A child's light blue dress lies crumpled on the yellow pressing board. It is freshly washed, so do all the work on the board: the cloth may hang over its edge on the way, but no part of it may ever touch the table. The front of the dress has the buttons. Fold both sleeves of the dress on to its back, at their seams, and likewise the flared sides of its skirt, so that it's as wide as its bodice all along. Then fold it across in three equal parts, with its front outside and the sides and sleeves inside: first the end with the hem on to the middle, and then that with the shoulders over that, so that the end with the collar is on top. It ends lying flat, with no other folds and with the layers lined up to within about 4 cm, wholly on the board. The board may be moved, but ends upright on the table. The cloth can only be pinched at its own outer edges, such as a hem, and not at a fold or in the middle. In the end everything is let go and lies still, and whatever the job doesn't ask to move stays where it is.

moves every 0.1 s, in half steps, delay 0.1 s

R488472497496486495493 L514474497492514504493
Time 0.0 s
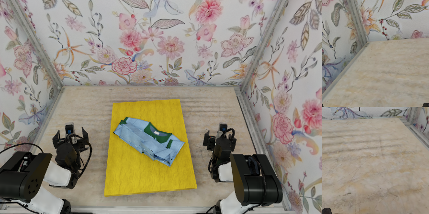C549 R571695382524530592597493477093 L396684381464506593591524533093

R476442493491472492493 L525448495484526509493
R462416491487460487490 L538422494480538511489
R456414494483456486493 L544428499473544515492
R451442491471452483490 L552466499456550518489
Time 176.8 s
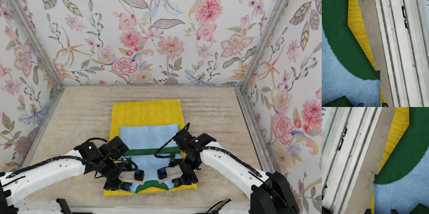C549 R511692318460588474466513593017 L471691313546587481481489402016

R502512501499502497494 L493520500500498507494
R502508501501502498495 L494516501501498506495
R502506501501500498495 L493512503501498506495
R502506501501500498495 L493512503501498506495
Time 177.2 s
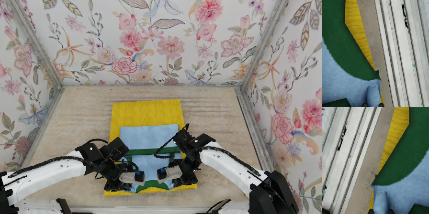C549 R511692318461588473467513593012 L471692313545587481481488402009

R502504501501500498495 L493510503501498506495
R502504501501500498507 L494506501501498503507
L494504501
L496504499
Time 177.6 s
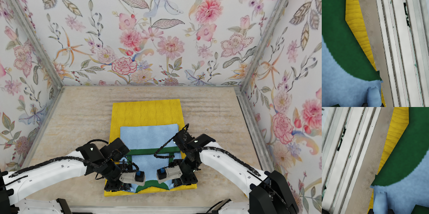C549 R511693318461588473467514593012 L471693313544588481482488402009

L496504499
L497502498
L497502498
L497502498
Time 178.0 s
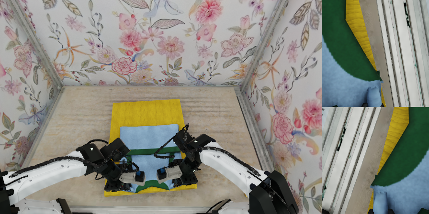C549 R511693318461588473467514593012 L471693313544588481482488402009

L496502499
L496502499
L497502498
L497502498
L497502498
L497502498
L497502498
R501478506497500498500 L498478503495500504500
R499454509492500497500 L499454509491500503500
R500432514493500503500 L501432513491500499500
R499414516496502509500 L504412515498498489500
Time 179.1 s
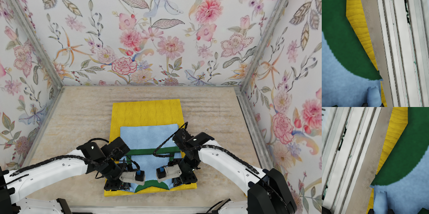C549 R511691319462588472467515593012 L469692314541589480484486402009

R504408512504506522500 L509400516510498475500
R504406508509508530500 L509396516518496466500
R503400514510510536500 L511386527521494461500
R496392524510510538500 L515382539521494461500
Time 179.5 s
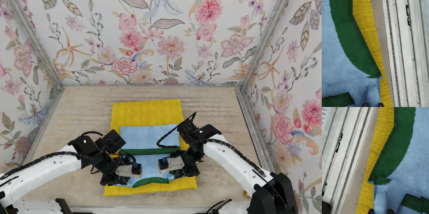C549 R512681323455587478470509595012 L467684317545588485487490401009

R489388541504510534500 L518378556515494464500
R487388547499510530500 L516378562508494467500
R486394556495512525500 L515382566503494471500
R488406560491514523500 L515392566499496473500
